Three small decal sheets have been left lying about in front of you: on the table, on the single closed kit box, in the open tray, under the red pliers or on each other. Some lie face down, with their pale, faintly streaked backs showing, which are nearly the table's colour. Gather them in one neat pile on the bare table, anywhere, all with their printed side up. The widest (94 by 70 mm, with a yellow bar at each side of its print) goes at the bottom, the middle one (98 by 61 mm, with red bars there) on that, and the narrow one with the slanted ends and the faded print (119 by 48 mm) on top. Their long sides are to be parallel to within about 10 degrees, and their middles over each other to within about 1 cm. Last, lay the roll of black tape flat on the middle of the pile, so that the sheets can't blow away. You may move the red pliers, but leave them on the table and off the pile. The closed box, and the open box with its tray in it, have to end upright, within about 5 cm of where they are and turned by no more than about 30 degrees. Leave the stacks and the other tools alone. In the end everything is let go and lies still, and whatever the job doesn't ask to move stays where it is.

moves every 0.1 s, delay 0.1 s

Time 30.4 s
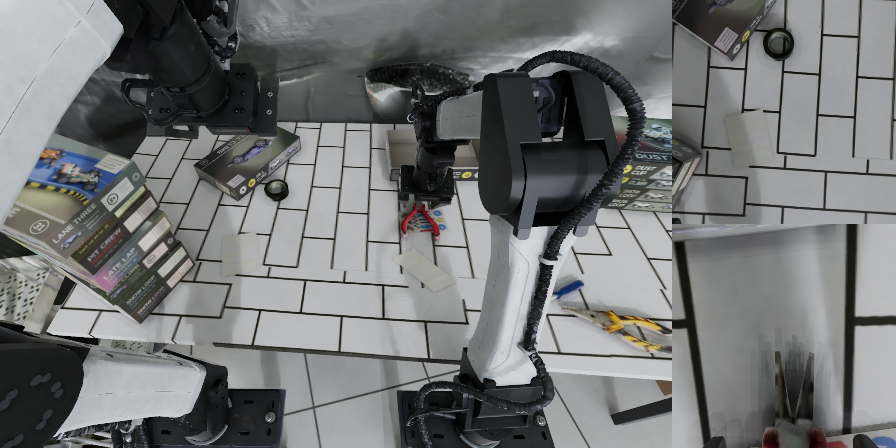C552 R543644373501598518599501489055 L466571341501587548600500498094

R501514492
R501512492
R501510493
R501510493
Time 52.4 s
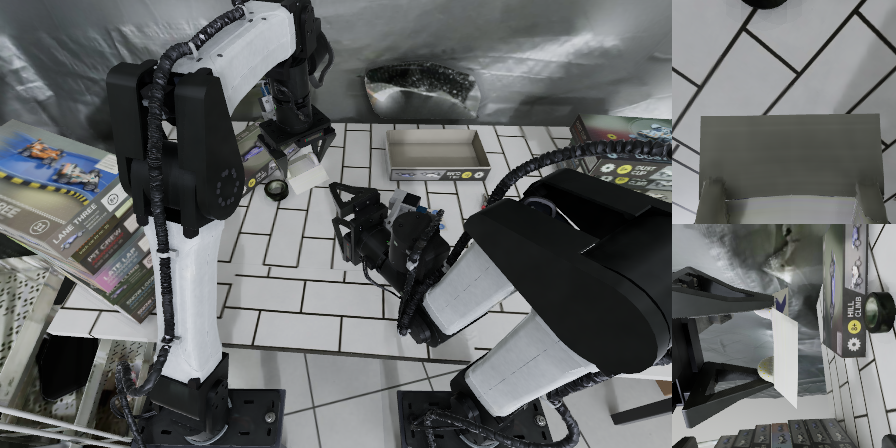C552 R497611348442505581502600496080 L482611367500600500583500556068

R471507543 L503496497
R473509536 L503496497
R477511531497501499500 L503496497
R483512522497501498500 L504496497
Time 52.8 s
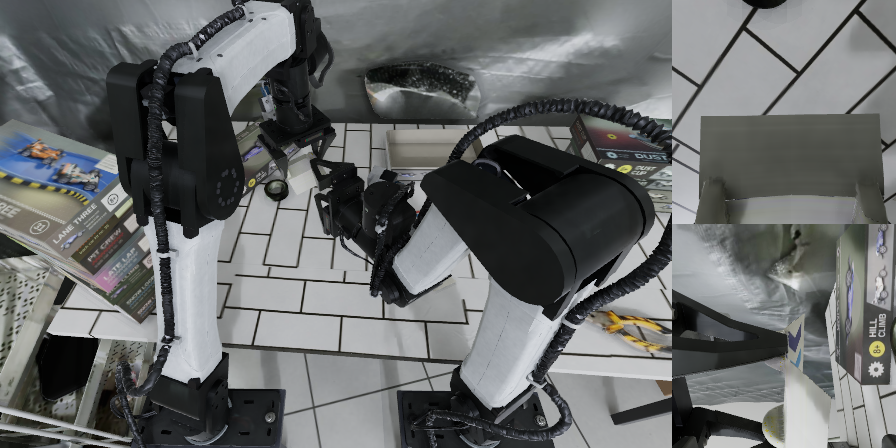C552 R489610361442503581502600498080 L482611367500600500582500557068

R487512516497501498500 L504496497
R491512510497500498500 L503496498
R493511506497500498500 L503497498
R494511504497500498500 L503498498
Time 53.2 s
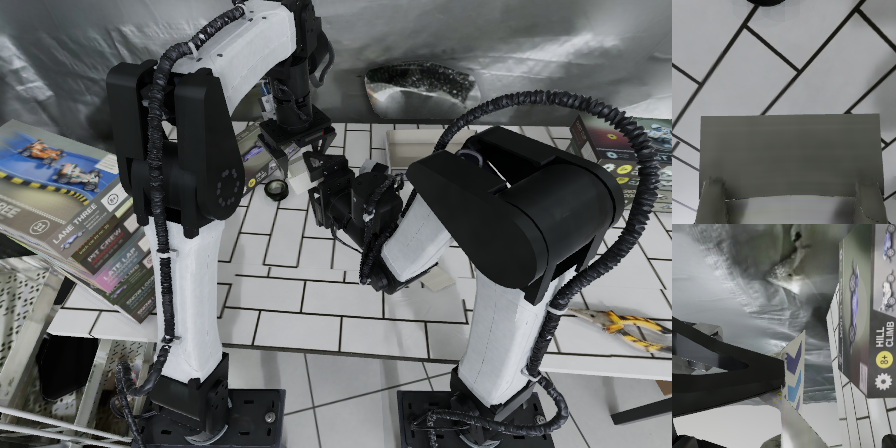C552 R487610365442503582502600497080 L482610366500600499582500557068

R494511504497500498500 L503498498
R494510504 L503498498
R494509504 L503498498
R494508504 L503498498
